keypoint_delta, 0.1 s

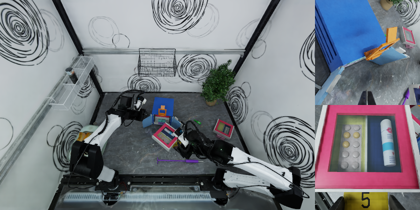R 119 692 285, -53 73 43, 66 4 75, 56. L -57 682 482, 70 63 35, 70 -51 -49, 0. Camera 888, 0 77 64, 100 -1 0

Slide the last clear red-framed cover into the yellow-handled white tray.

R452529510531483581539484524 L499496516448544512446529517
